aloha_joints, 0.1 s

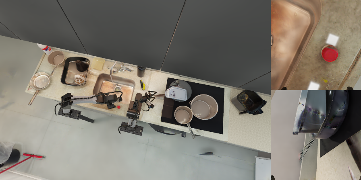R joints 0 105 21 70 55 84, 340 -448 104, 56 -82 -14, -31 -6 -95, 92. L joints -66 113 88 -47 0 -3, 179 -100 89, 12 -29 -95, -89 -45 2, 67. Camera -70 -366 1477, 29 7 -95, 24 -97 0
[-1.158, 1.974, 1.537, -0.814, 0.003, -0.058, 0.71, 0.002, 1.825, 0.369, 1.216, 0.956, 1.471, 0.99]

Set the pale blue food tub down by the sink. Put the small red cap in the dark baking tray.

[-1.197, 2.031, 1.635, -0.911, -0.019, -0.083, 0.71, -0.040, 1.936, 0.442, 1.349, 1.047, 1.564, 0.99]
